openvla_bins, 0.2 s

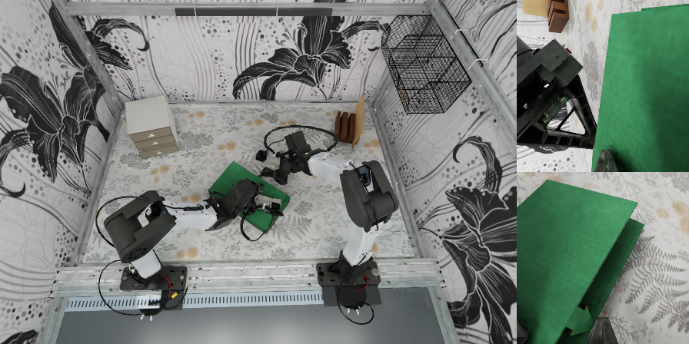R 18 6 999, -75 23 62, 12 -88 47, 0. L 9 50 957, 51 -35 79, -19 85 50, 0. Camera 936, 2 -50 -87

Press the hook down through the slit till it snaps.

128 129 128 127 128 128 0 128 128 128 128 128 128 0
